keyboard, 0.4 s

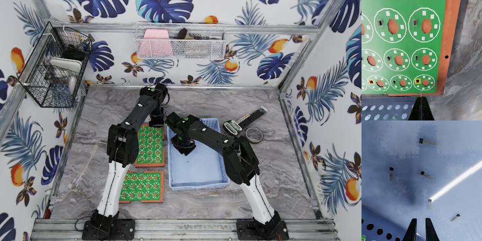R 24 945 449, -7 100 3, 69 7 -72, 13. L -91 921 572, 6 100 2, -3 -2 100, 2. Camera 981, 2 84 55, 100 -2 0

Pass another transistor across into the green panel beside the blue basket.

R> a1 r1 L> x2
